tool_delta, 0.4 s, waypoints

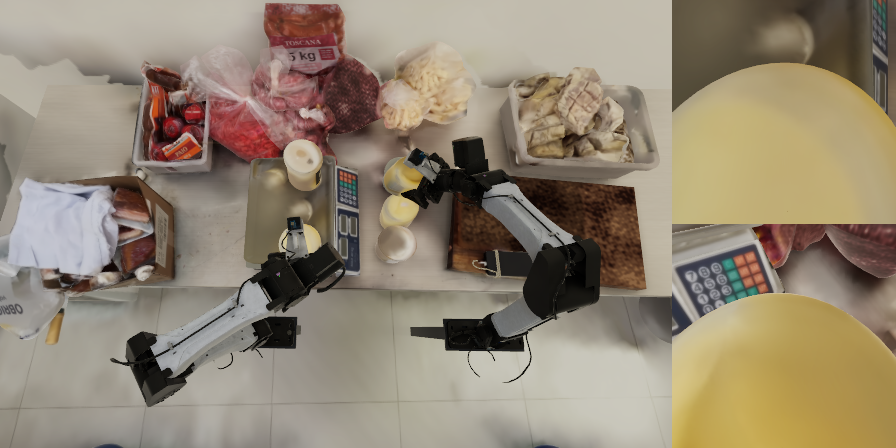R 208 823 387, -60 72 34, 48 -2 88, 94. L -90 791 167, -5 87 50, 100 1 10, 95. Camera 954, -1 95 30, 100 1 0

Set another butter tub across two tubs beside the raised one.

R507497497499506496487 L500500500500500500484
